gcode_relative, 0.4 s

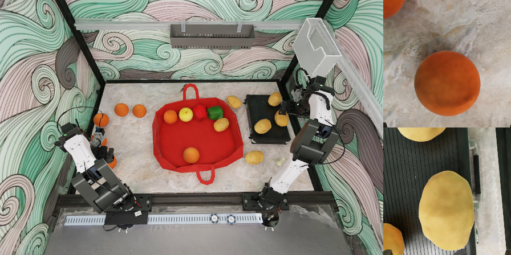R 378 -457 157, 31 5 -95, -12 -99 -9, 88. L 172 428 109, 16 -2 -99, -8 -100 1, 96. Camera -200 33 949, 54 -1 -84, -1 -100 1

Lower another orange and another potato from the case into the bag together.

T1 G91 G1 X4.9 Y0.1 Z-15.8 A0.0 B-0.1 C0.7 S88.2
T2 G91 G1 X4.8 Y0.8 Z-15.9 A0.0 B0.0 C0.0 S96.0
